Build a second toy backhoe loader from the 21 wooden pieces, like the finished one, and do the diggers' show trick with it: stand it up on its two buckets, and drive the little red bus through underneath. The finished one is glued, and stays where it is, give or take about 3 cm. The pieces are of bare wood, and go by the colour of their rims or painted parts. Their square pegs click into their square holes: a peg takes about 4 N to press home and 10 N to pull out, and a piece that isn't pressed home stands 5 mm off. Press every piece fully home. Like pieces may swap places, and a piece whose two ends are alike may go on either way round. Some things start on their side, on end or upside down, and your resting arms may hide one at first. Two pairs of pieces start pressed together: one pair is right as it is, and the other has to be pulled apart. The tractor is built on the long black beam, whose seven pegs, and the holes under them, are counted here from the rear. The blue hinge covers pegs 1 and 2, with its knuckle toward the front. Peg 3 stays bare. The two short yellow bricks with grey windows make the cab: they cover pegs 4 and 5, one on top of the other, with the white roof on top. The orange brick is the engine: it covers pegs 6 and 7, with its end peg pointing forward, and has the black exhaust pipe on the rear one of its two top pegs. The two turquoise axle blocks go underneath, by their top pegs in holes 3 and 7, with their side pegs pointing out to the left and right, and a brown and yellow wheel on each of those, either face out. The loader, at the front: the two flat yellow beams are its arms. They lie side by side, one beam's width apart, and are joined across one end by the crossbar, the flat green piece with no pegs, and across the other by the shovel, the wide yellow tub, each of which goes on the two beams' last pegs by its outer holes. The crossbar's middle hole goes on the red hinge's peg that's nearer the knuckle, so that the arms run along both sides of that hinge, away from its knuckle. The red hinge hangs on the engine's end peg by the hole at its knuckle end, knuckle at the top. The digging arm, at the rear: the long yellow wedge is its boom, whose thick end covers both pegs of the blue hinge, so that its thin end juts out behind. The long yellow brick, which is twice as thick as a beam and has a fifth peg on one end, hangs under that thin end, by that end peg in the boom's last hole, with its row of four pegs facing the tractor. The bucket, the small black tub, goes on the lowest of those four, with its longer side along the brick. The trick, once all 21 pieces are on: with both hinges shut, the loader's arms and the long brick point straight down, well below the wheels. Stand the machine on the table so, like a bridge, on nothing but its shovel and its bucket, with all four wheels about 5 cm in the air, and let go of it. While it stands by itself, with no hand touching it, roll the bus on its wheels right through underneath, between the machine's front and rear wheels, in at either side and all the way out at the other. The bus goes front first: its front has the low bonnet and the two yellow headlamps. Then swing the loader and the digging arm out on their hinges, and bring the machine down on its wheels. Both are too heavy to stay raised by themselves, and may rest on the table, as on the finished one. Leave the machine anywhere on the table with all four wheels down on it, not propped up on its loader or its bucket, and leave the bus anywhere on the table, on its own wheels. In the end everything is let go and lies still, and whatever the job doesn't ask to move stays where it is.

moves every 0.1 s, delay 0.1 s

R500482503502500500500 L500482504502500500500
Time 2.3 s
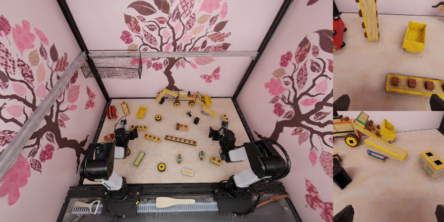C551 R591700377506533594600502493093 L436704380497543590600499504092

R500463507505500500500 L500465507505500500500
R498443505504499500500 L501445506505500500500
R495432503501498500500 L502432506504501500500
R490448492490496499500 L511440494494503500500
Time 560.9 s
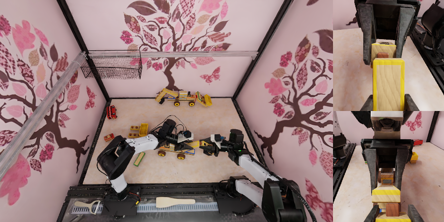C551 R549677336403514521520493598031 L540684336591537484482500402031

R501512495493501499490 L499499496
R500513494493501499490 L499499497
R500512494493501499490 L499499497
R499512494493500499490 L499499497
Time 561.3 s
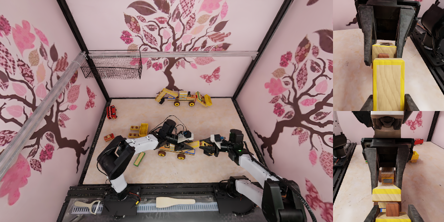C551 R549678335403514520520494598031 L540684336592537484482500402031

R499511494494500499490 L499499497
R499511494494500499490 L499499497
R499511494493500499490 L499499497
R498511494493500499490 L499499497
R498511494494500499490 L499499498
R499511494494500499490 L500499498
R500510496494501499490
R500508497495501499490
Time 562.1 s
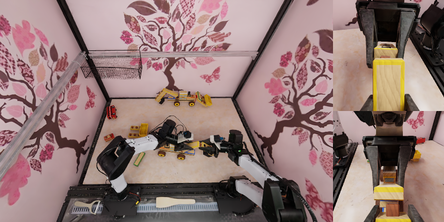C551 R549679334403515519519497598031 L540684335592537483482500402031

R500505499497501499490
R500503500
R500502501
hold
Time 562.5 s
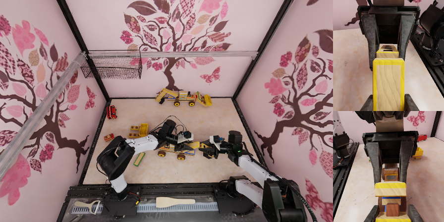C551 R549681333403516519519500598031 L540684335591537483482500402031

hold
hold
hold
hold
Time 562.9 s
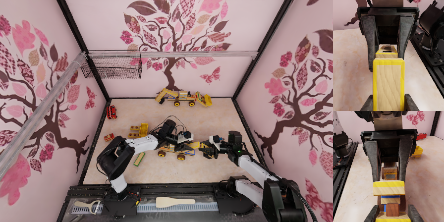C551 R549681334403517519520501598031 L540683335591537483481500402031

R501499501
R502499501502500501490
R501497500
R499497499
R497497499
R497499500500500501490
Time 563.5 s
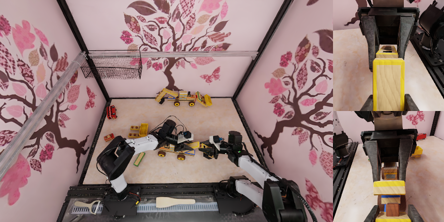C551 R549681333403516520520500598031 L540683335591537483481500402031

R498499501
R499499501
R499499502
R499499501501499500490
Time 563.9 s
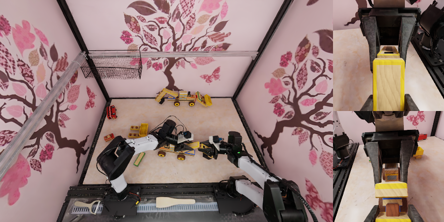C551 R548681333403516519520502598031 L540683335591537483481500402031

hold
R499499501
R499498501
R498498500
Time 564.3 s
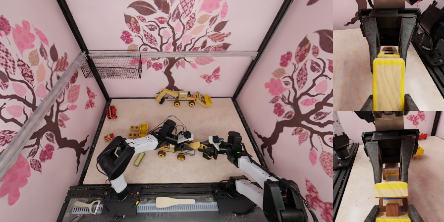C551 R548681333403516519519502598031 L540684335591537483481500402031

R499498501
R499498501
R500498502
R500498501
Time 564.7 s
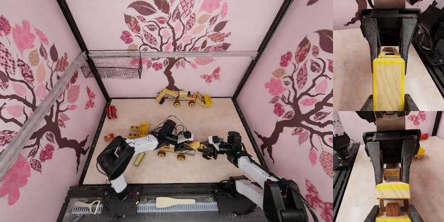C551 R548681333403516518519502598031 L540684335591537483481500402031

R500498501
R500498501
R500498501
R500498501
R500498501
R500498501
R500498501
R500498501
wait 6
R499500500500499500490
hold
hold
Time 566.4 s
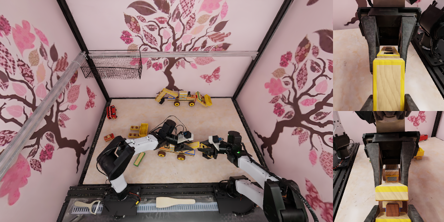C551 R548680333403516518519500598031 L540683335591537482481499402031

R499501499
hold
hold
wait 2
R499500500
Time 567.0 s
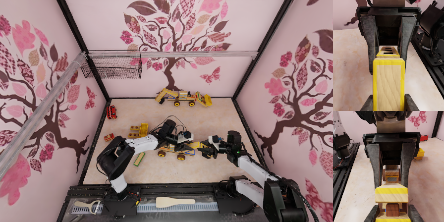C551 R547680333403516518518500598031 L540683335591537482481499402031

hold
R499499500
hold
R499498501
R499498501
R499498501
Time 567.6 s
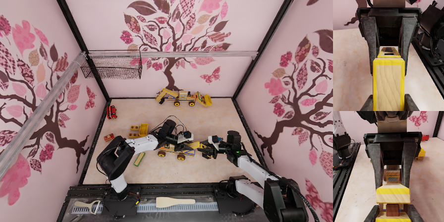C551 R547680333403516517517501599031 L540683335591537482481499402031

R499498502
R499497502
R499497502
R499497502
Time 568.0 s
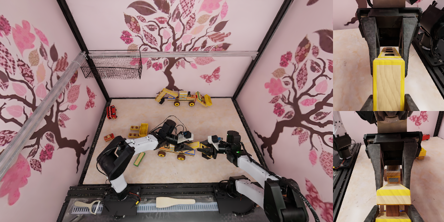C551 R547681333403516517518502598031 L540683335591537482481499402031

R499497501
R499497501
R498496500
R498496500
